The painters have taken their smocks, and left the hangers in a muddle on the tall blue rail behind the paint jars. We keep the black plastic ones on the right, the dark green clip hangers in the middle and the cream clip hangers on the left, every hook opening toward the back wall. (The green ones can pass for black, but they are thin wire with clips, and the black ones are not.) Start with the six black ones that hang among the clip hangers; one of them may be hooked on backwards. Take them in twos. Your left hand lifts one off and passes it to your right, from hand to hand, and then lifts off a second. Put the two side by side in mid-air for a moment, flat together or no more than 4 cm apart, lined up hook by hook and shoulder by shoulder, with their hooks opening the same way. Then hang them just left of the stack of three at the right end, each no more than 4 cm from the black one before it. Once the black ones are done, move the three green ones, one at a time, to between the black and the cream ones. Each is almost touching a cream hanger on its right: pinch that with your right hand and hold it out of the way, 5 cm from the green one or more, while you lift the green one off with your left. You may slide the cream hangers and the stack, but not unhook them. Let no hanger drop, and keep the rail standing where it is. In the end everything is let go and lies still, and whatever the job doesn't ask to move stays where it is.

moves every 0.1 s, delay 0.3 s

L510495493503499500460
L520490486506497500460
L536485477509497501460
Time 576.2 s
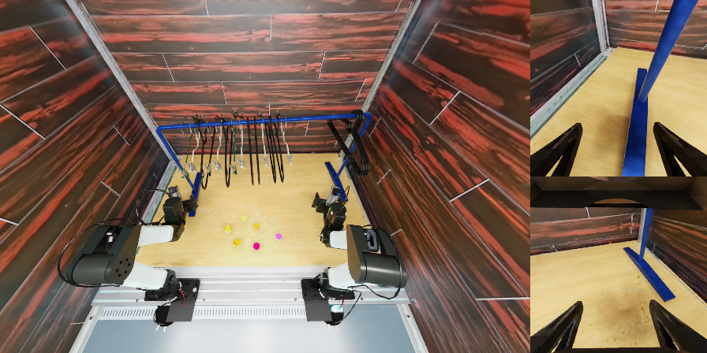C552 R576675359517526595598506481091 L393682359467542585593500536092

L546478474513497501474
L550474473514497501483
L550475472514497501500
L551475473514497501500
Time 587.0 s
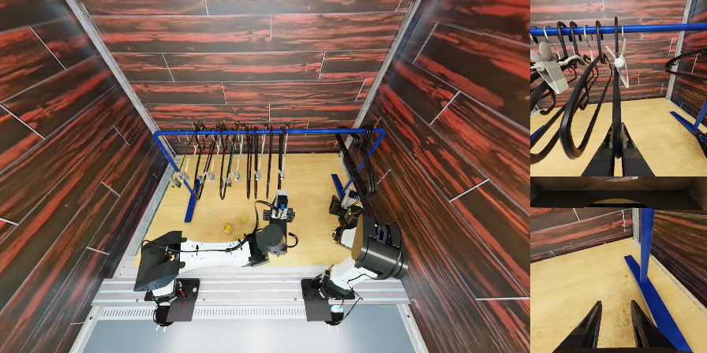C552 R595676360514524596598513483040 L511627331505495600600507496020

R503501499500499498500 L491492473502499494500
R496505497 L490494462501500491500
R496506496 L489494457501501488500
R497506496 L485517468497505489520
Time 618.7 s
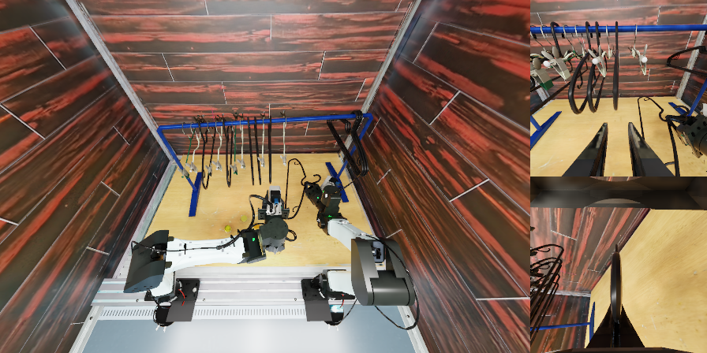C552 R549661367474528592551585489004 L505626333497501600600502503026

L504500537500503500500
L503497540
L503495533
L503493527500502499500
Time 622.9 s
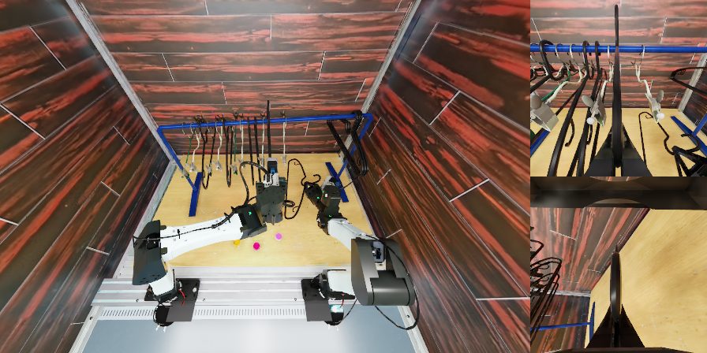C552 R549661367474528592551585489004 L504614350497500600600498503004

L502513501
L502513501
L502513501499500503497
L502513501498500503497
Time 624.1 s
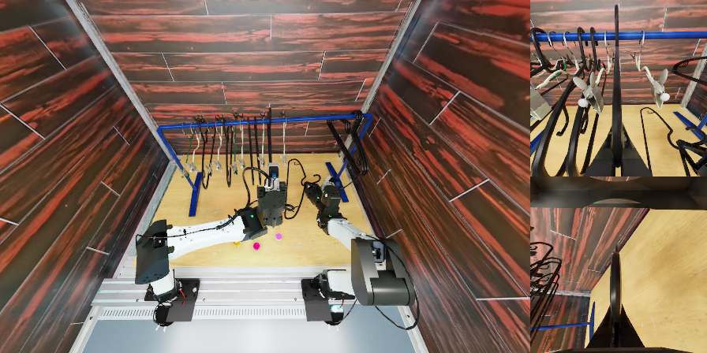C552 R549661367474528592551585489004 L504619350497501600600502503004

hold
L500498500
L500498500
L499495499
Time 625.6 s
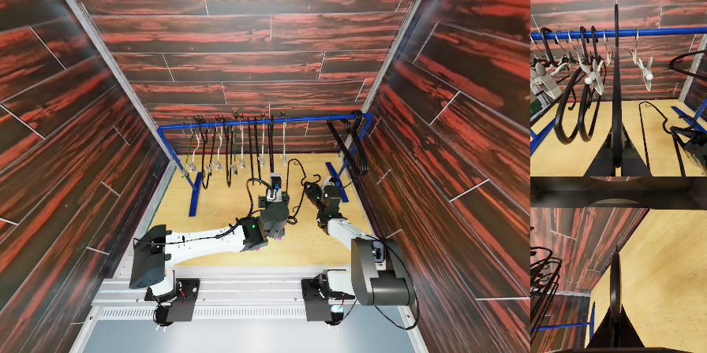C552 R549661367474528592551585489004 L506622338498502600600504502004

L493550502503499490497
L497561502503499492497
L497567504502500496497
R500500500 L495566505503501499497
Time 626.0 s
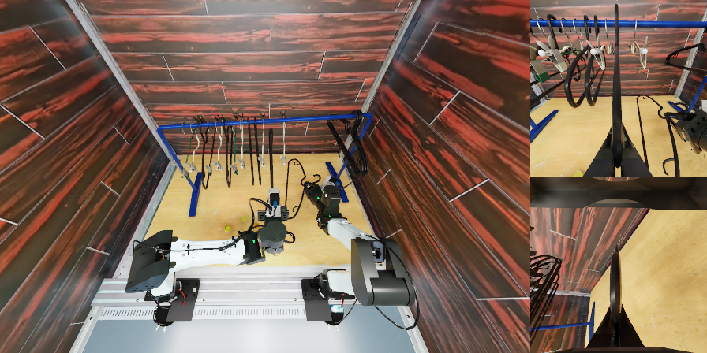C552 R549661367474528592551585489004 L505634333499501600600500501004

R499500500 L487550504504503514497
R499499501500501500496 L479537504506505528497
R489499502499504501496 L473519504507508538497
R479499504499507501496 L473507504507509542497
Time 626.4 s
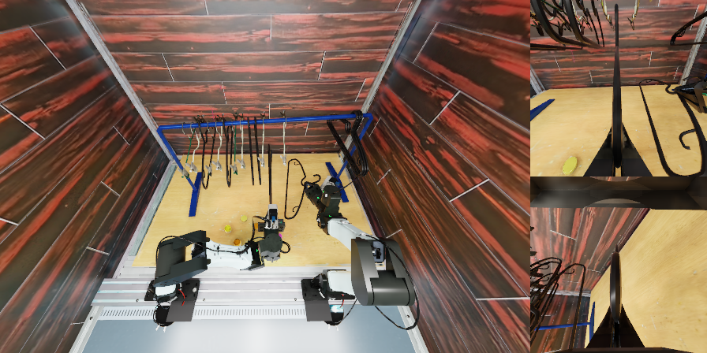C552 R549661367474528592551585489004 L504657332499501600600505501004

R466499503499507500496 L475501505507510545497
R462500503499508500496 L478499505506511547497
R461501502499508500496 L482492505505511546497
R461502502499508500496 L485485505505511543497
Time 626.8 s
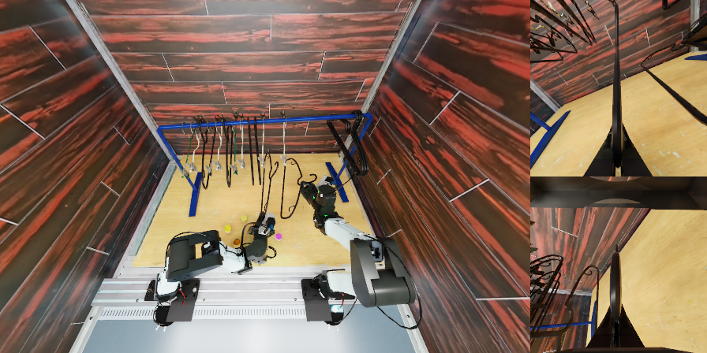C552 R540660368473528592551585490004 L493671333505500600586550495004

R464501501499506499496 L491478505504509532497
R466500501499505499496 L494480504504507523497
R482499500500503499496 L499483502503504510497
R496501499500502499496 L500487501502502500497
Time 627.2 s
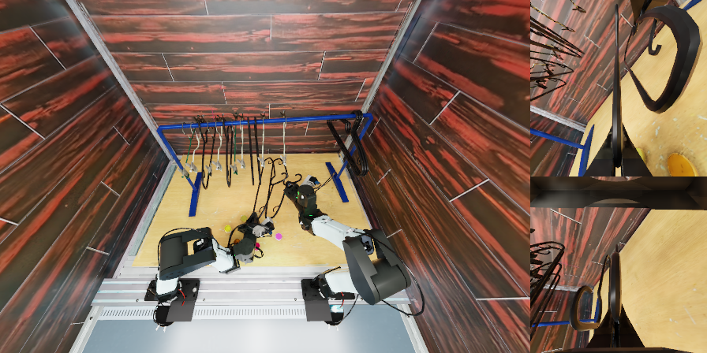C552 R522660367472528592552585490004 L486672334513503599555583490004

R505501500 L503491500501502498497
R505501500 L502491500501502498497
R505501500 L502491500501502498497
R504501499 L502491500501502498497
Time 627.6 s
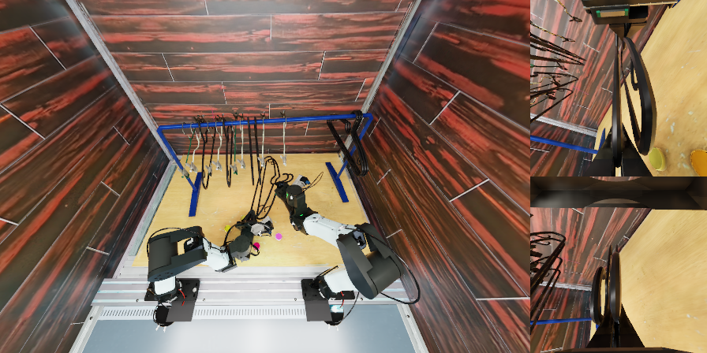C552 R516660367472528592552585490004 L485669335514503599549587491004

R504500499 L502491500501502498497
R504501499 L502491501
R504501499 L502491500501502498497
R503501499 L502493500
R502501499 L501495500
R502501499 L499498500
hold
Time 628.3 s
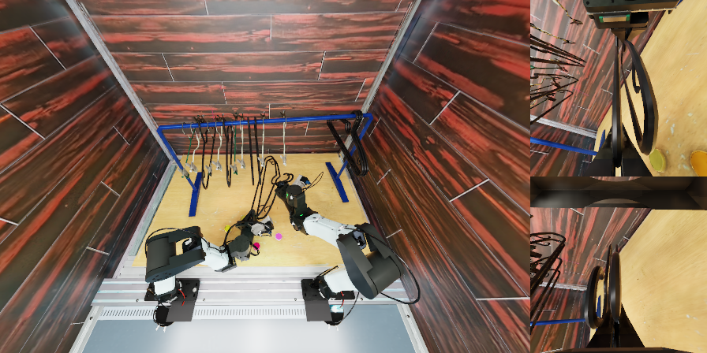C552 R517660367473528592552585489004 L486668335516502599549586490004

L499498500
R500498500
R500498500
R500498500
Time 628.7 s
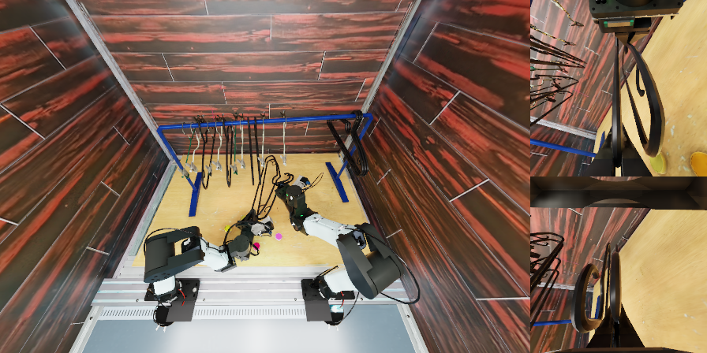C552 R517661367473529592553584489004 L486668335517502599549586490004

R500498500
R500498500
hold
hold
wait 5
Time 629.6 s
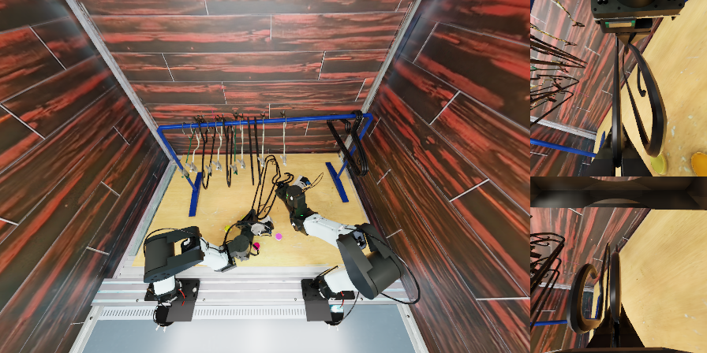C552 R517660367473528592552584489004 L486667335517502599550586490004

R512506490497497490496
R525511481495494480496
R539505473494491472496
R544499471494489467496
R544491474493487467496
R543489477491485467496
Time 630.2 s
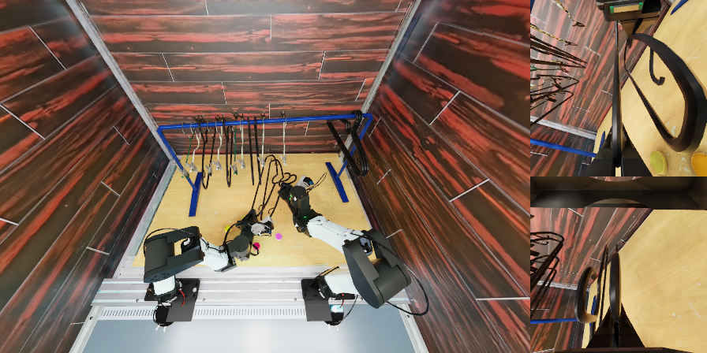C552 R525658364476531592563577490004 L486667335517502599550586490004

R539484489489485470496
R535474501489485473496
R531464508491485476496
R530460511491485478496
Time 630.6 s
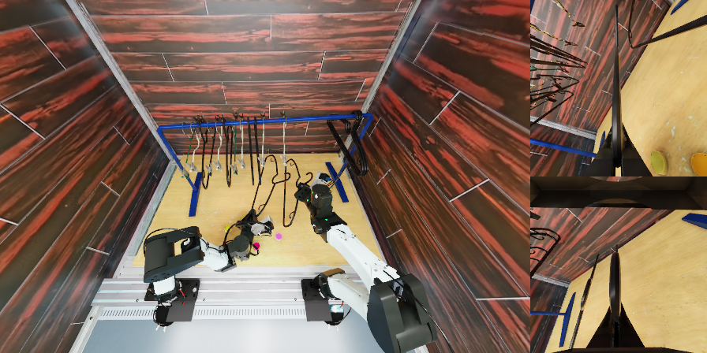C552 R544649359483538591583555493004 L486667335517502599550586490004

R530462512491486479496
R530463512490486480496
R530464512490487481496
R531464512490487481496
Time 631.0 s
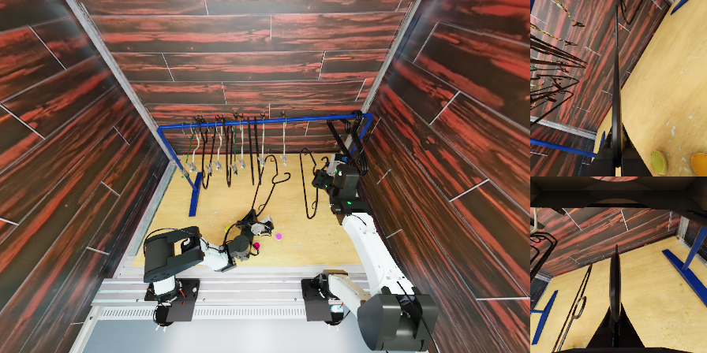C552 R558629364486541590594534499004 L486667335517502599550586490004

R530465512490488483496
R529466511490488484496
R523473511492491488496
R517479511495494492496
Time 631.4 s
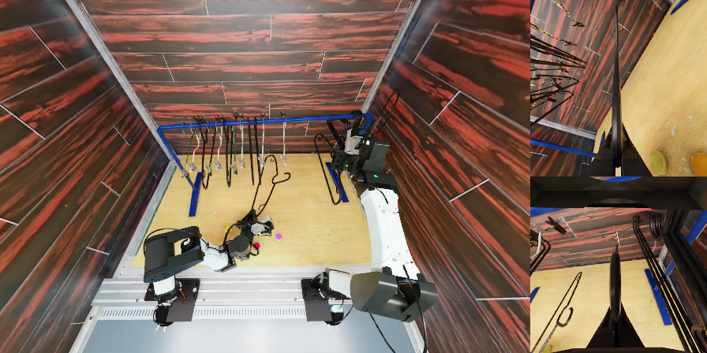C552 R572609371491544589599512504004 L486667335517502599550586490004

R505494507496496498496
R497500506498497502496
R494507505497497504496
R495508505497497504496
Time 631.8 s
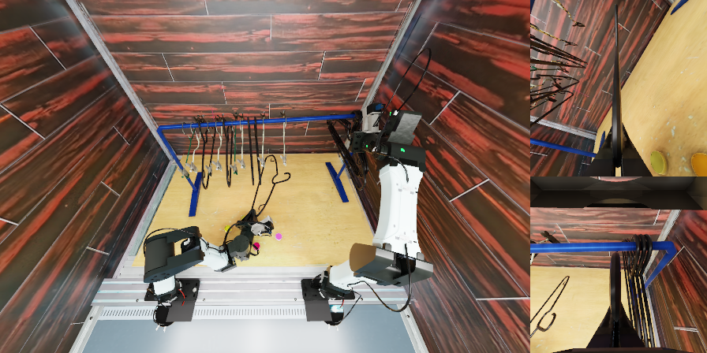C552 R581596375494544590600499507004 L486667335517502599550586490004

R495508504497498504496
R495508504497498504496
R495508505497498504496
R496508504497498504496
R496507504497498504496
R497506503497498504496
R497502501499499503496
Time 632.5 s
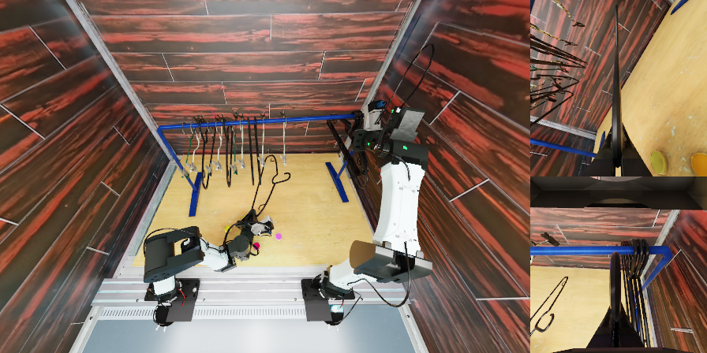C552 R581595375494544590600498508004 L486667335517502599550586490004

R498499500
R499498499
R500498499
R500498499
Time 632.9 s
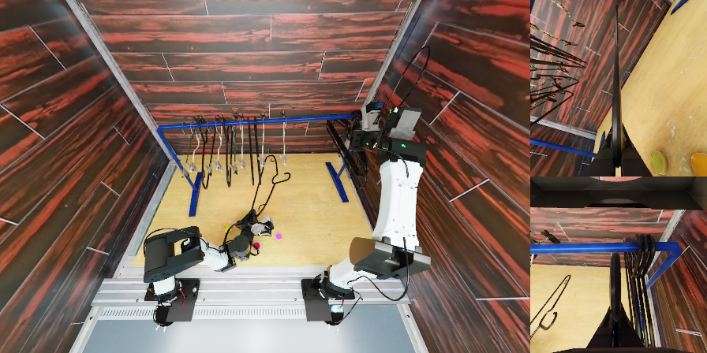C552 R580597376491546588600501509004 L486667335517502599550586490004

R500498499
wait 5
R506497510
R511495520500499499496
R511495532500500499496
R508503540499501500496
R504514540496501501496
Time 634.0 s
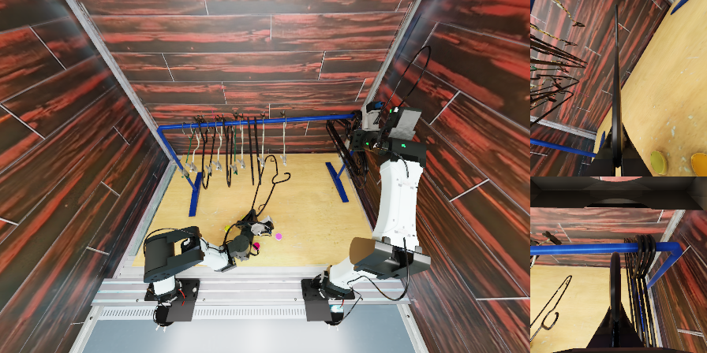C552 R581595378491544589600501510004 L486667335517502599550586490004

R501512539497501500496
R499514527497501498496
R501520515496501497496
R503530505493501497496
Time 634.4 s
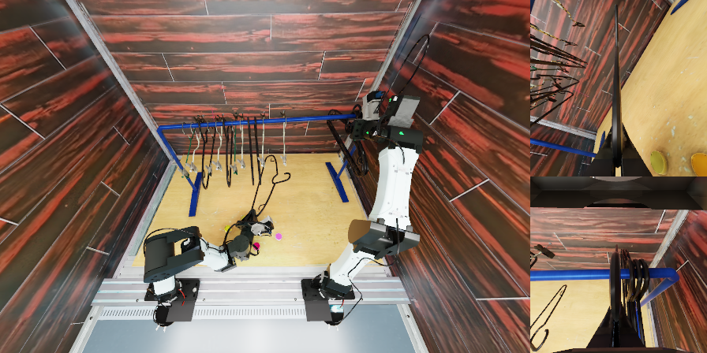C552 R583593389491543590600501510004 L486667335517502599550586490004

R504534503491501498496
R503521501494501498496
R501505499
R501502496499500498514
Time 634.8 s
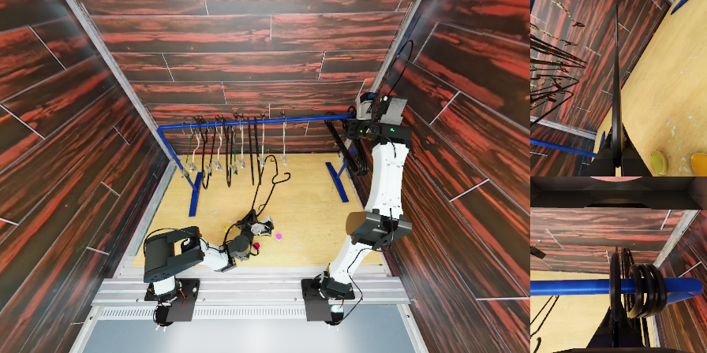C552 R583602394491549586600502510004 L486667335517502599550586490004

R501502494498500498513
R500497481498500499511
R499490469497500500500
R489484455499502502530
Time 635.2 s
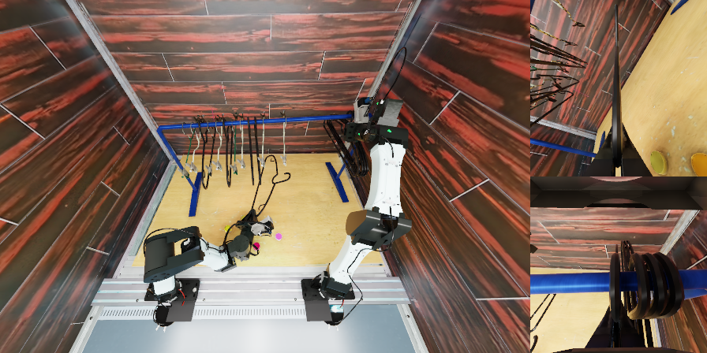C552 R583604394491550586600502509011 L486667335517502599550586490004

R482478447502505503529
R469488440502507506516
R463492441502510508500
R456502447503510511500
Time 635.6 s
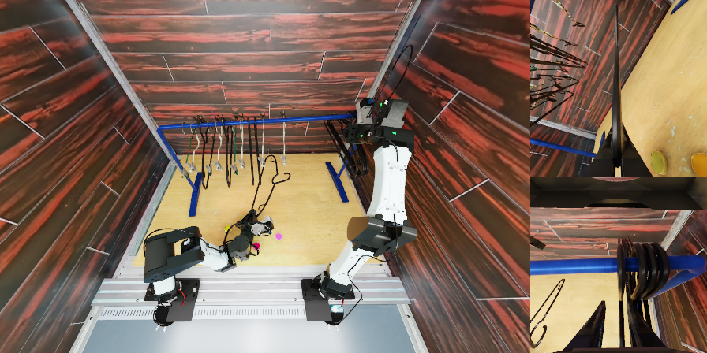C552 R581601383491552585600504508045 L486667335517502599550586490004

R457508454503511513500
R457518467505511517500
R457521478508511520500
R456528491510509522500
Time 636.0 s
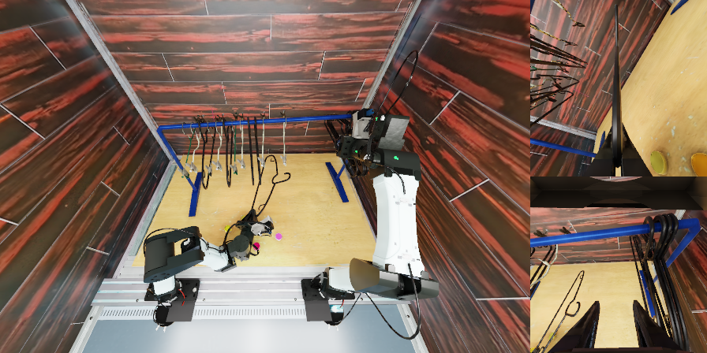C552 R564599362490548587599513504045 L486667335517502599550586490004

R457531500512508523500
R459533507512508524500
R460533509513508525500
R460534511512508525500
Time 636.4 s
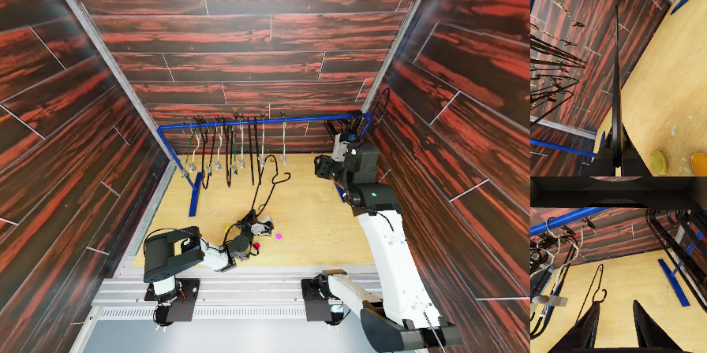C552 R546611353483543589595532503045 L486667335517502599550586490004

R459536511512508526500
R460534508512507525500
R460533506512507524500
R468532505508505518500
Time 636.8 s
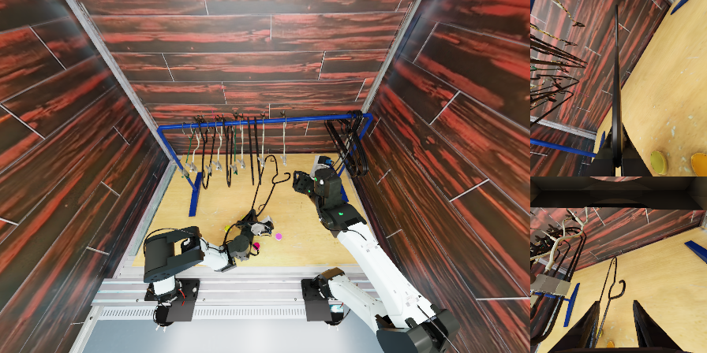C552 R529630352476535590586551503045 L486667335517502599550586490004

R475531503504504512500
R490517503502504505500
R498509502500502499500
R503503502500502498500
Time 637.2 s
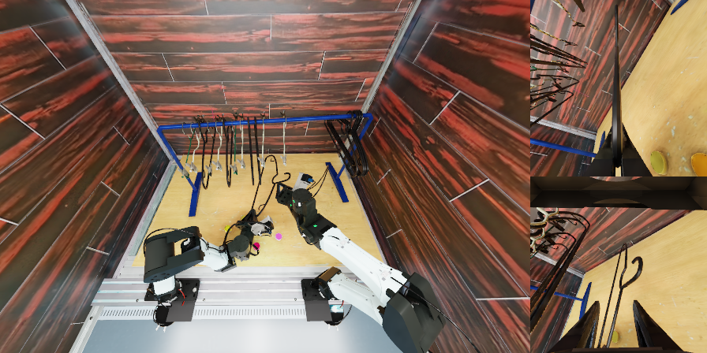C552 R516646351470529591577564505045 L486667335517502599550586490004

R504503502500502497500
R503503502500502497500
R503503502500502497500
R504504502500502497500
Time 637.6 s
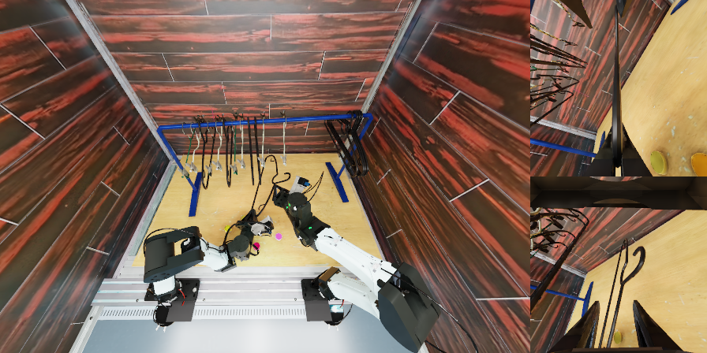C552 R515648351470528591576565505045 L486667335517502599550586490004

R504503502500502497500
R504503502500502497500
R503503502
R502503501
R501503501
R500503500
R500502500
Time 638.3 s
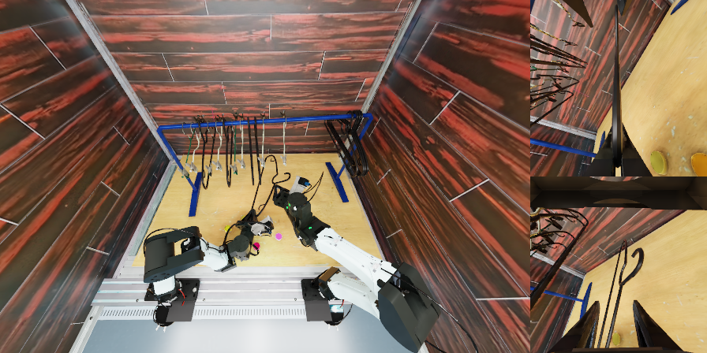C552 R516648351472528592577564504045 L486667335517502599550586490004

hold
hold
R499501506500505513500
R499501512500510525500
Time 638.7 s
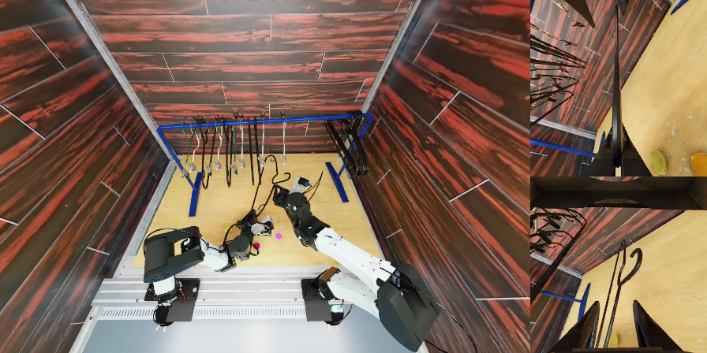C552 R516648352472528592577563504045 L486667335517502599550586490004

R499502518499513532500
R500502520499514534500
R496501524500511530500
R493502527500508525500
R490502530501503515500
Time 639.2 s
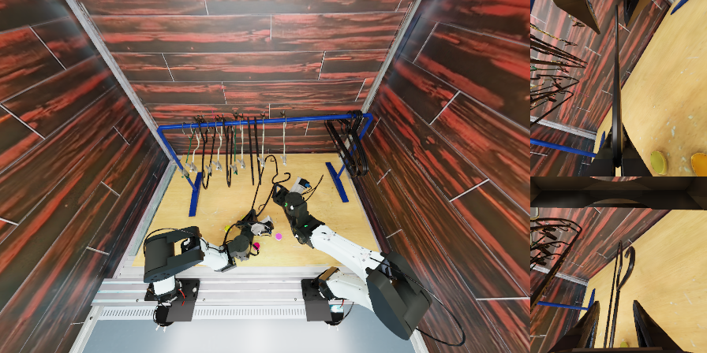C552 R515652356476526594563577494045 L486667335517502599550586490004

R490497532502501507500
R492492521503499504500
R494491508502499503500
R496491501502499503460
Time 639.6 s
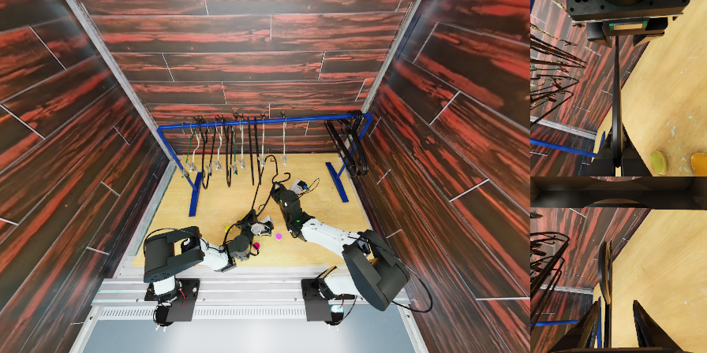C552 R514658364480528594553584487045 L486667335517502599550586490004

R496492500502499502460
R497491501502499502474
R499495501500500501495 L498498500
R500495501 L498498500
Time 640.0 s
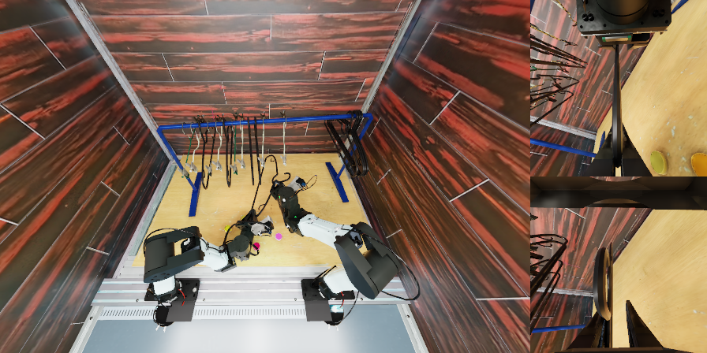C552 R513658366479527594552585487015 L486667335517502599549586490004

R499495501 L498498500
R499495501 L499498500
R500496500 L499498500
R500497500
R501497500
R501498500
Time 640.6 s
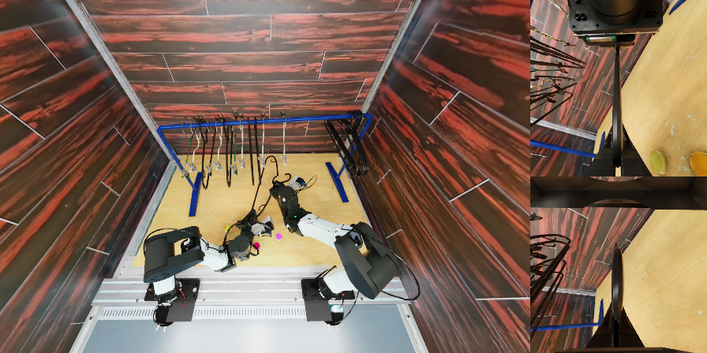C552 R512657366479526594551585488004 L486667335517502599549586490003

hold
hold
hold
L499499499500499499520
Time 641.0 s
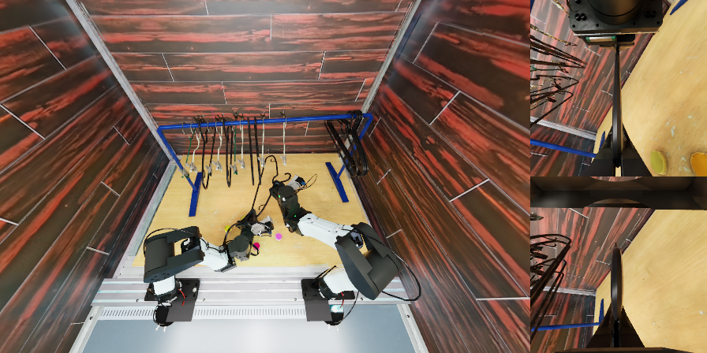C552 R512657366478526594551585488004 L486667335517502599550586490003

L498497497501499499520
L491499483500496499515
R500496500 L485504469498495500500
R501495501 L491496455496493495505
R502494501502499499496 L499486450495491487505
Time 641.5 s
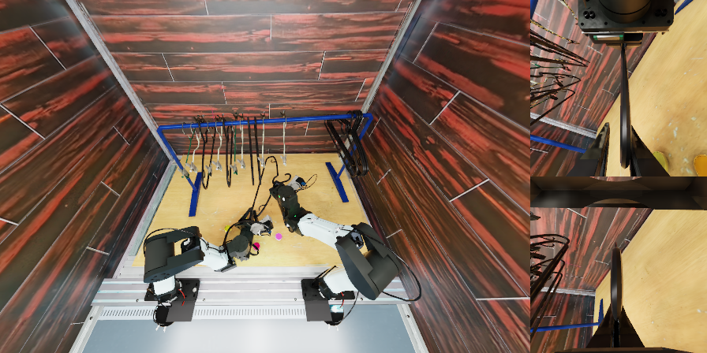C552 R512657366479527594551585487004 L484666334514500599553585493022

R508494499500494491496 L510470464495491477500
R515495497497489483496 L515461479496491471500
R527489494495484476496 L516458502497491468500
R533484492494481471496 L515459516498491468500
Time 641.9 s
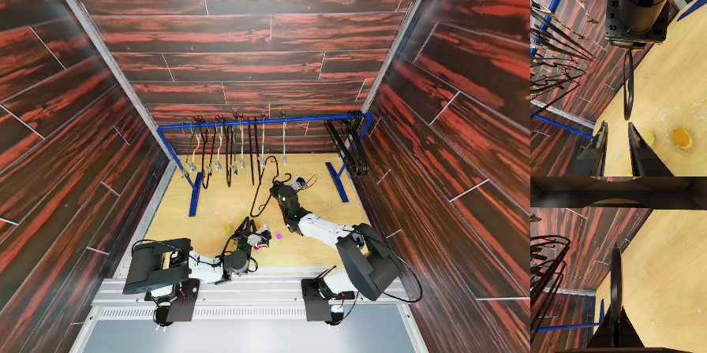C552 R513656366479527594552585487004 L485659318510501600566575493026

R537476493495480470496 L515464525499492470500
R538474493495480469496 L516467530499492471500
R538478496493481470496 L515469530499492472500
R538481497492482470496 L516471529499492474500
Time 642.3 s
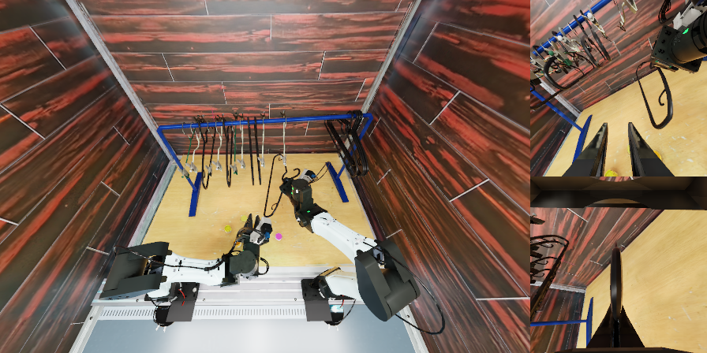C552 R527647366478533592569572491004 L490642320500499600591541501026

R537479499492483472496 L516478524499495481500
R536474500493484472496 L515485519499497488500
R534469503494485473496 L514499511
R534469506494486474496 L513507505498502506500
